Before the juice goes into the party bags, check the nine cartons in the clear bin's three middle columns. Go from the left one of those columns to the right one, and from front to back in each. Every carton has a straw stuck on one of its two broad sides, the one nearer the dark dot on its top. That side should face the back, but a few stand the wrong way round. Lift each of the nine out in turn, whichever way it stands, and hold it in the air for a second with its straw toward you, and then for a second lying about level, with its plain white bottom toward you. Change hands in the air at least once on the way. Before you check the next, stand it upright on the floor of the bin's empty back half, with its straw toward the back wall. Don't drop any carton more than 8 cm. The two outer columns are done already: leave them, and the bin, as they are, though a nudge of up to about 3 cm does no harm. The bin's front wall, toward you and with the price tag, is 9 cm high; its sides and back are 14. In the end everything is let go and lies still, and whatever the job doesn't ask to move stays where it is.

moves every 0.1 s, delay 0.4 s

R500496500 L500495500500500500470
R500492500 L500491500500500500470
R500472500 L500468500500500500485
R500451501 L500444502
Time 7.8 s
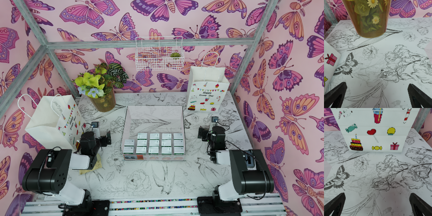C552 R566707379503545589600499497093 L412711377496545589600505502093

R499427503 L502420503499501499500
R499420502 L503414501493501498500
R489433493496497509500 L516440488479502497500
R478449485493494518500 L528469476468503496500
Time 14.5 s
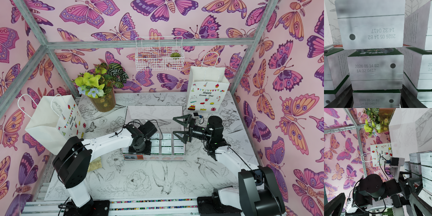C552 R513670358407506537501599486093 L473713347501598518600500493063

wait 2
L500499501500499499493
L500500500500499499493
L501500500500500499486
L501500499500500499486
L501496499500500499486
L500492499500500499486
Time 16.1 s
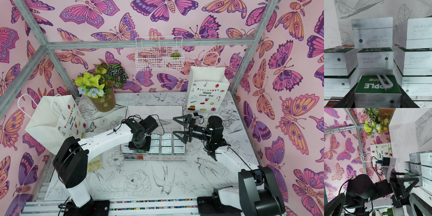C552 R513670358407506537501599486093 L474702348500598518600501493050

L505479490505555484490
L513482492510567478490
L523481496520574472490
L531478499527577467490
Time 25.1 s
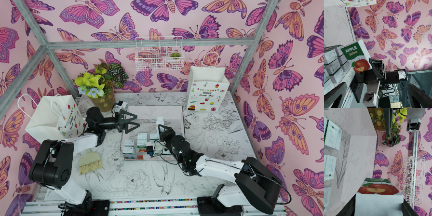C552 R496678360450523583486403518051 L472664363600498506499401487092

R500484501504501505490 L499513497491501501500
R500492500502500503490 L499509498493501501500
R500495499 L500507499496501501500
R500498499 L500505499
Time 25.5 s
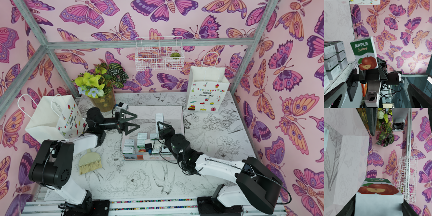C552 R495672361449516585491401513051 L471665363600498507498400497092

L500504500
L500502500
hold
hold
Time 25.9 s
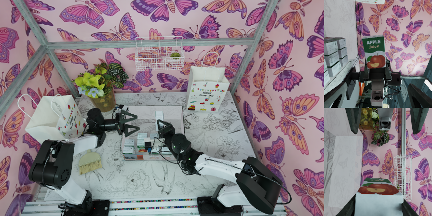C552 R494669361450512585494401510051 L471667362600499507499400503092

R499501496500493500490
R498502493500486500490
R495503485501473500490
R495509479501463499490
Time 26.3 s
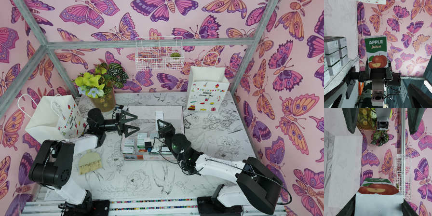C552 R494669361450512586494401510051 L471668362600500507499400504092

R490514471501454498490
R484514464502447498490
R481512457502442499490
R481513454503440500490
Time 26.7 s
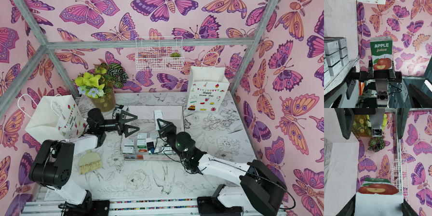C552 R495666360439508579496400508051 L471668362600500507499400503092

R484512457502446500490
R488505461503452502490
R493501468503466501490
R497504477501477500490
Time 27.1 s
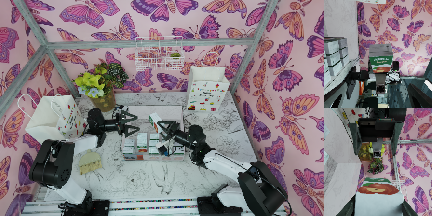C552 R494667356412506546495400504051 L471668362600500507499400503092

R500508486499487499490
R502512494497493498490
R502514499495497497490
R502515502494498497490
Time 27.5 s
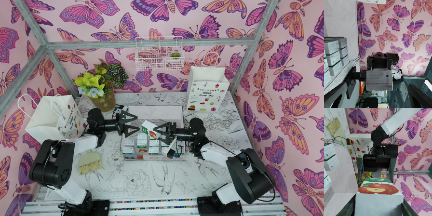C552 R490666347400502507498400498051 L471668362600500507499400503092

R501514503494499497490
R501512502495500497490
R500507501497500498490
R500503500
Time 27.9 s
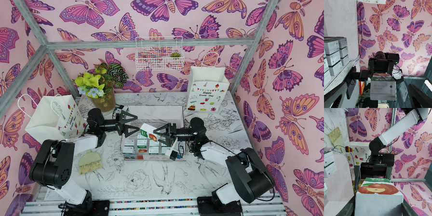C552 R490665344400501499499400495051 L471668362600500507499400503092

hold
hold
hold
hold
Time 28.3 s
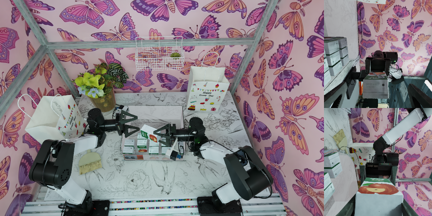C552 R490669345400503498497400499051 L471668362600500507499400503092

hold
L502500498500500500495
L505500495500500500495
L516502485500500500492
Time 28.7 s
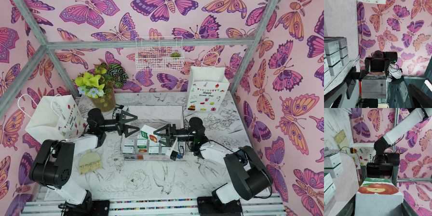C552 R490669345400504498496400500051 L471668362600500507499400503092

L527503476500500500492
L533503470500499500492
L533497471503498500492
L521492483504496499492
L511492492504496499492
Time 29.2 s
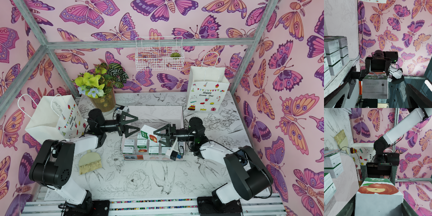C552 R490669345400504498496400500051 L473670361600500506500400505083

L503493499504496499492
L501494499503496499492
L500494499503497499492
L500495498502497499492
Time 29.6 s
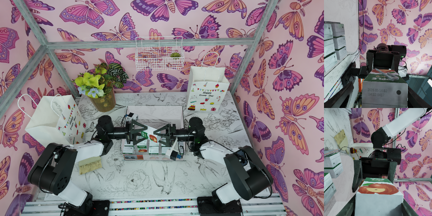C552 R490669345400504498496400500051 L483672352600501502501400507071

L500497498502497499492
L500498498501498500492
R500498500 L500499498500498500492
R500498500 L500500499499499500492
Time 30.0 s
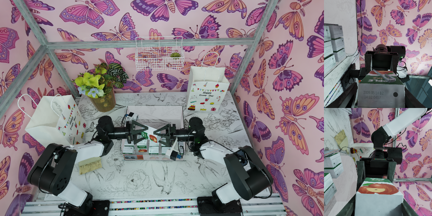C552 R490669345400504498496400500051 L484671352600501504500400504058

L500500499499499500492
R500498501 L500500500499500500495
L500500500499500500506
hold
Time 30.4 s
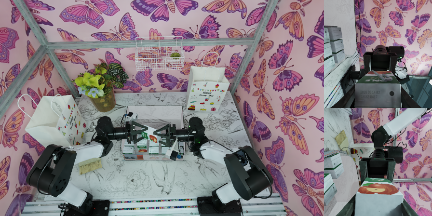C552 R490669345400504498496400500051 L484670352600500506500400503052

hold
L500500500499500500490
hold
hold
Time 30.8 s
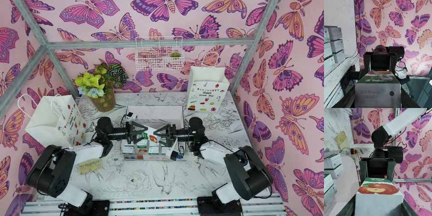C552 R490669344400504497496400500051 L483670352600500506500400503052

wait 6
R501499500500501501540
R501499500500501501540
R512502494498500500528
R521510488494500497500 L501496500504501499490
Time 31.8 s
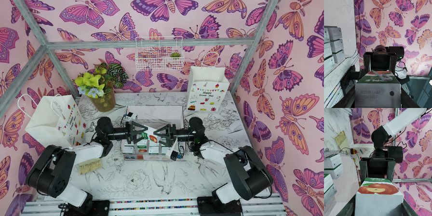C552 R490669344400504497496400500051 L483670352600500507500400503051

R532511481493499497500 L500496501504501499490
R536513474493498497500 L500496502504501500490
R527515479490498497500 L498498512504499503490
R517516487487498497500 L495499522505497506490
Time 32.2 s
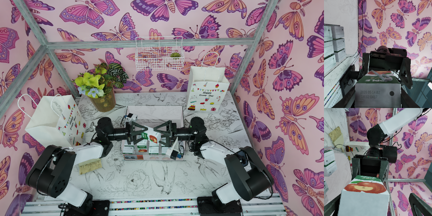C552 R491666345400501500499400494092 L483671352600501507500400507051

R509521501470502497500 L491497542511490517490
R509527512453506498500 L488497557517485528490
R511527520433510501500 L485503565521480543490
R514526526418514504500 L480513566522477554490
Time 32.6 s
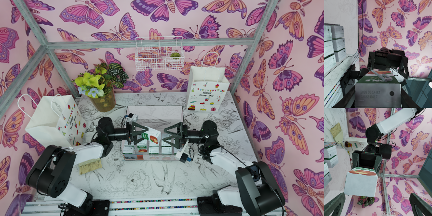C552 R502662342400499504500401489093 L484671352600502507502400506051

R515525529408516510500 L476532564518478564490
R517523531404518514500 L473550564514479570490
R516523527403517519500 L471561559508481574490
R515523524403516522500 L466559556507483576490
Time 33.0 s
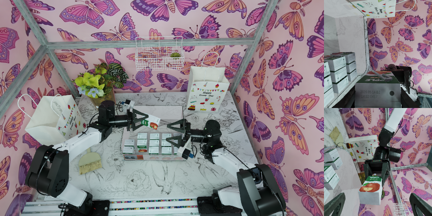C552 R505663346401500511502402519093 L482666371594524526527404492051

R511523515404512525500 L465542544505486569490
R507523509406509528500 L466526533504489562490
R503523503408506529500 L470515516503492545490
R501522500409504530500 L474510506502494532490
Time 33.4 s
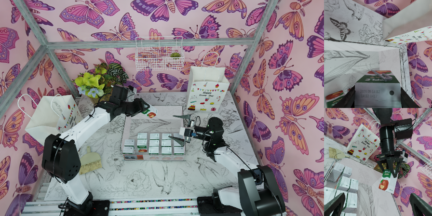C552 R510664356404502528522444580093 L478676392556567548579440491051

R500521498410503531500 L478520499500496520490
R500519498410503531500 L485528502501497513490
R499519498413503530500 L492541503502499508490
R499519498415503529500 L496550504502500505490
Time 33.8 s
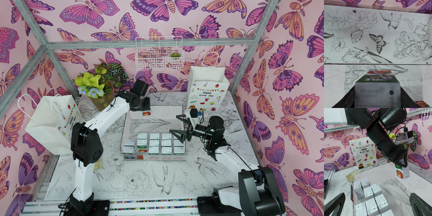C552 R513665359406503535534524591093 L474686402511584553599489498051

R499518497428503524500 L499541510504500503490
R499518497440502520500 L503528517506500501490
R499517497458501512500 L504517523507500500490
R499517497471500507500 L502514522506500501490
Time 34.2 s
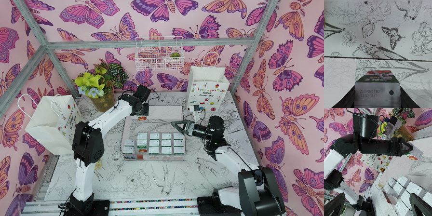C552 R513666359407502536520587546093 L469697400499587549600501500051

R499517497481499503500 L500514517504500502490
R499517497485499501500 L499513513504500502490
R499517496488499500500 L498510511504499502490
R499517497489499500500 L497507509503499502490
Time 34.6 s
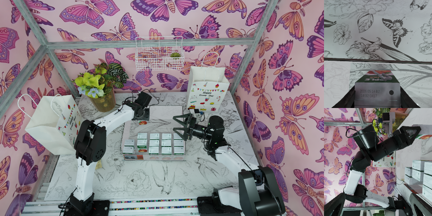C552 R513667359407502538503600501093 L470707401499587550600501499051

R499515497491499499500 L496506508503499502490
R499514497493499499500 L496506507502499503490
R499512497495499499500 L495506506502499503490
R499508498497499500500 L495506506502499503490
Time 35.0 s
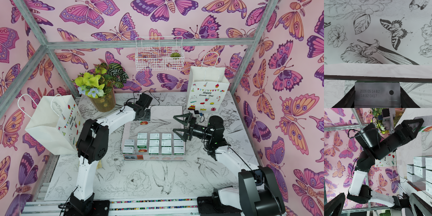C552 R513667359407503538500600493093 L471710403500586551600501499051

R499507498 L495505506502499503490
R499505498 L495505505
R499501499 L496504503
R499498499 L497501502
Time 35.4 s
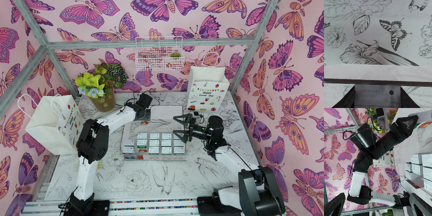C552 R513669359408506538501599487093 L471710404500585552600501499051

R500498500 L498499501
R500498500
R500498500
hold
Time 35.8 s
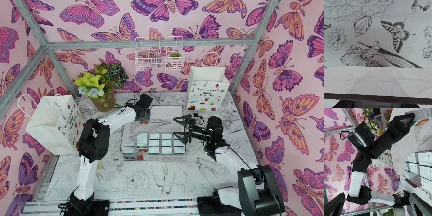C552 R513671358408507537501599484093 L470712405498585553600503499051

hold
hold
hold
hold
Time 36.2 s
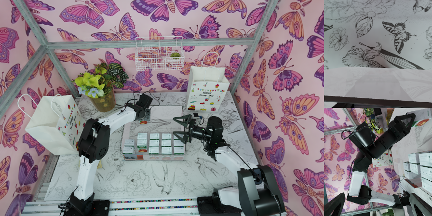C552 R513671358408506538501599485093 L470712405497585553600503500051

L501500500500500499514
L501500500500500499513
L501499500500500499509
L500500498
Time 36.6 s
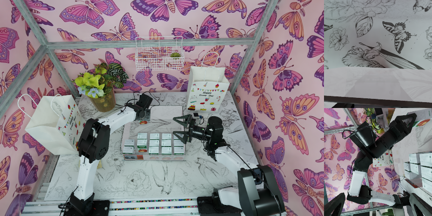C552 R513671358407506537501599486093 L470712405497585553600503500051

L499493496
L499486495
L499470494
L500453493
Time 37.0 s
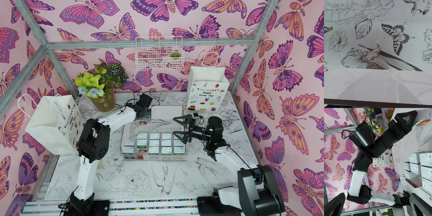C552 R513671358407506537501599486093 L470711406498584555600503500063

L501445489499500499500
L501444483
L501460459493500498500
L502475440489500497500
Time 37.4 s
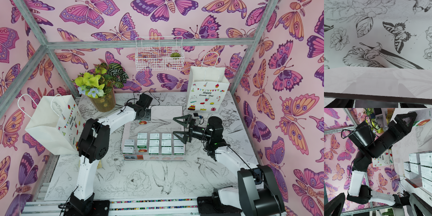C552 R513671358407506537501599486093 L470710405497585553600504500063

L506488417484500495500
L509497402480501494500
L510504399478500493500
L509508402478499492500
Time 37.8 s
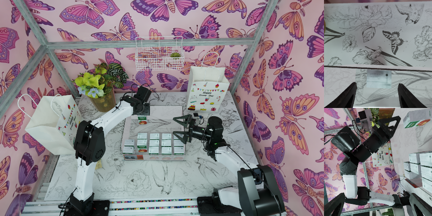C552 R513671358407506537501599486093 L469696402498585553600503500063

L506519422482498494500
L504527440485497495500
L503525464489497496500
L504519480493498496500
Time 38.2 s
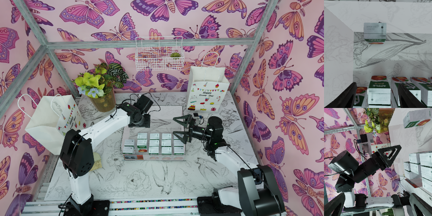C552 R513671358407506537501599486093 L472694376502591540600499498063

L506506490497499495500
L506501493498499496500
L505498492498499497500
L504497492498499497500
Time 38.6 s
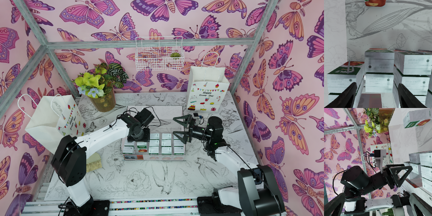C552 R513671358407506537501599486093 L472702359503596528600497500063

L504498491497500498500
L504498491497500498500
L503498492
L501498493
